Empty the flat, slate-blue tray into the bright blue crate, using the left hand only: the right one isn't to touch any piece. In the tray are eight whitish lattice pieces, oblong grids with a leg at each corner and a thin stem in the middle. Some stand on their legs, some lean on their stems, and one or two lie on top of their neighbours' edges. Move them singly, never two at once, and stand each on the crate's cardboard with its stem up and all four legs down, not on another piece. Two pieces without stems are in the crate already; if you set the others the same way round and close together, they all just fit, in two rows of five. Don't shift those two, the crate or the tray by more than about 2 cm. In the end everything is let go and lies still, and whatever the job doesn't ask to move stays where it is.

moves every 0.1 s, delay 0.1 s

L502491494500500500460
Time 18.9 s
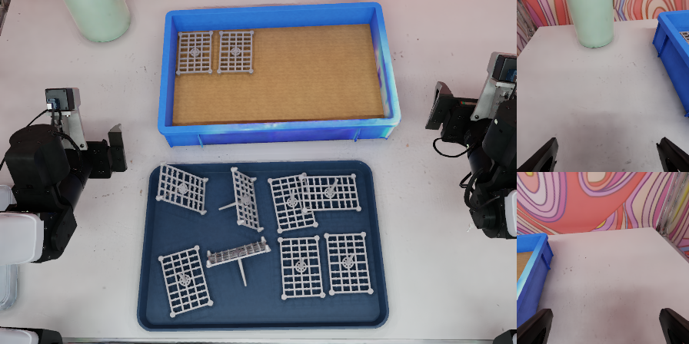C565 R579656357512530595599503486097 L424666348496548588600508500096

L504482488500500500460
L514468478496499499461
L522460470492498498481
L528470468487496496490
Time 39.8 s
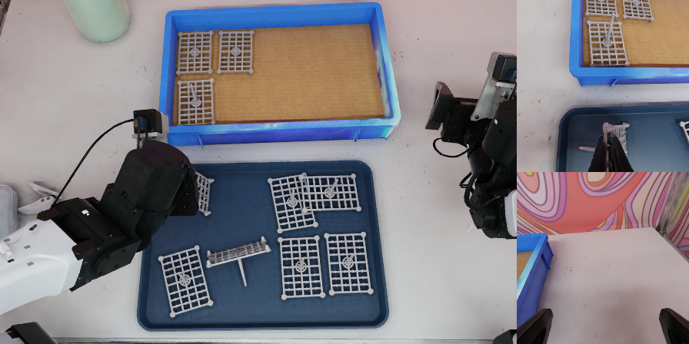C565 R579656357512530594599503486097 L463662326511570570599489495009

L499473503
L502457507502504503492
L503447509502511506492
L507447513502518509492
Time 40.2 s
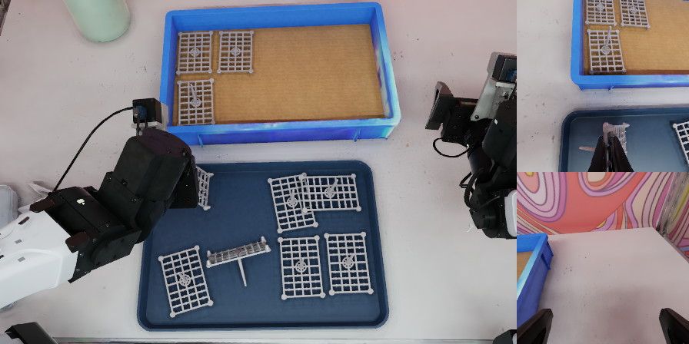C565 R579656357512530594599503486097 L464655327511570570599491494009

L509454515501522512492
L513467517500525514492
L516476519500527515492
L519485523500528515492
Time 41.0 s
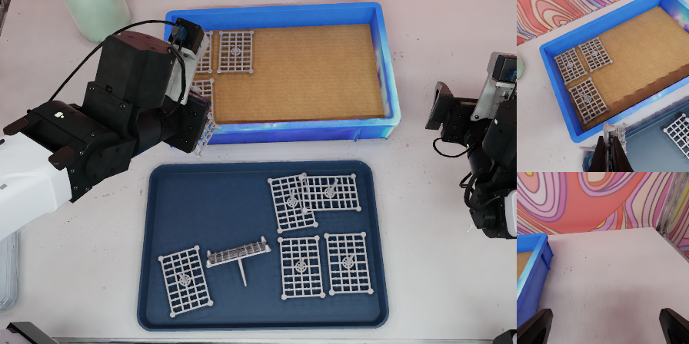C565 R579656357512530594599503486097 L472639342526571566587512453009

L526490531508529509492
L526490531510529508492
L527490532511529507492
L527490532512528506492
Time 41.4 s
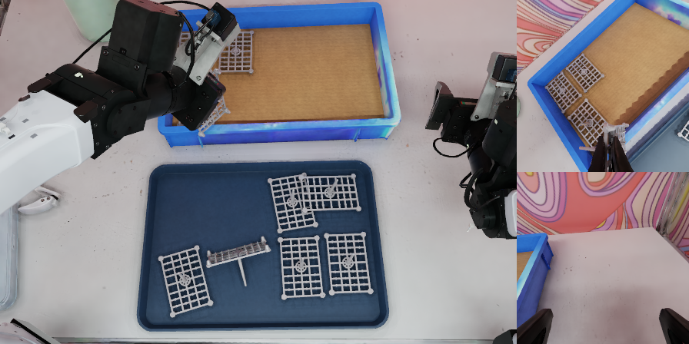C565 R579656357512530594599503486097 L478640351535571561571523433009

L528491533512528505492
L528492533512529504492
L528492533512529504492
L528493533513529503492
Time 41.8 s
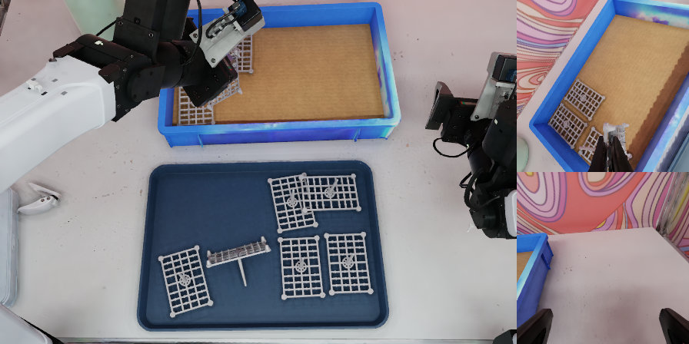C565 R579656357512530594599503486097 L484641361545569557550533420009

L529493533513529503492
L530494533513529502492
L530495534513529501492
L529498531511528501492
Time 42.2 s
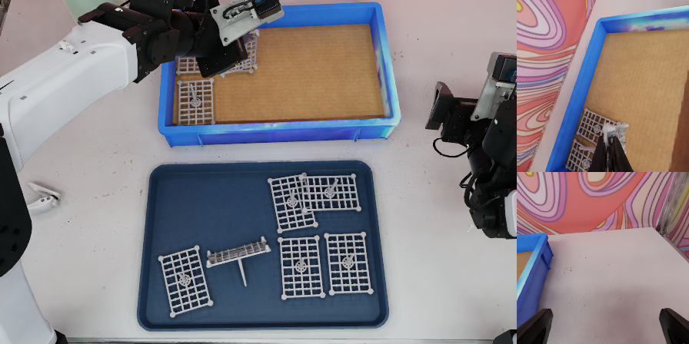C565 R579656357512530594599503486097 L491642372555566552530543415009

L527500525509525501492
L522501516506520501492
L518501510503516500492
L515500508502512499492
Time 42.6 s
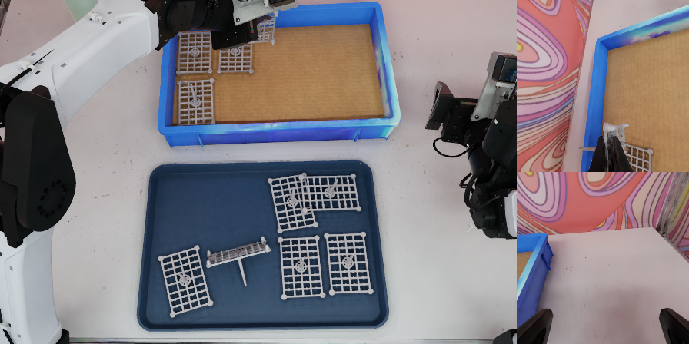C565 R579656357512530594599503486097 L499643383565561545508554416009

L513501508501510499492
L511502506499508499492
L509503504498506499492
L508503502498505499492
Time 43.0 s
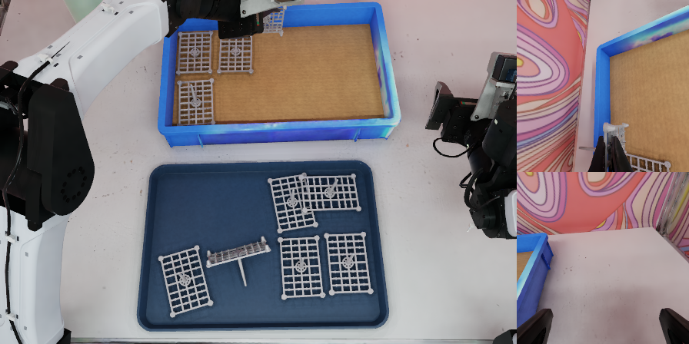C565 R579656357512530594599503486097 L502643387568560542501557418009

L507503502497503499492
L507503503497503498492
L508503504497502498492
L507503501497502498492
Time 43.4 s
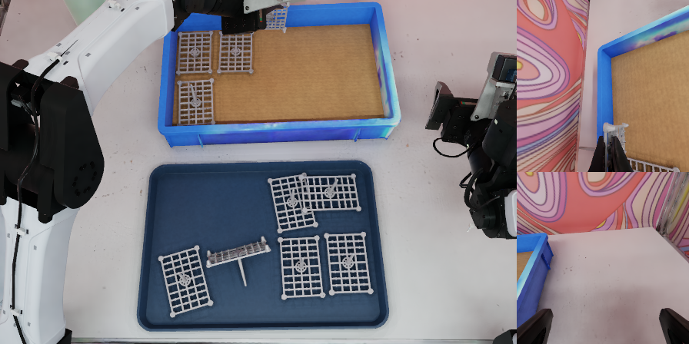C565 R579656357512530594599503486097 L503644389569560542500557418009

L506502499497502498492
L505501497497502498492
L505499497498502498492
L505500497498502498492
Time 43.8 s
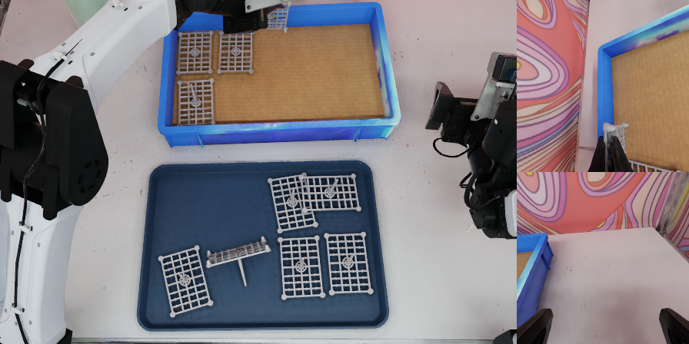C565 R579656357512530594599503486097 L504644390569560541500557418009

L505500497498502498492
L505500498498502499492
L504500498
L502501498
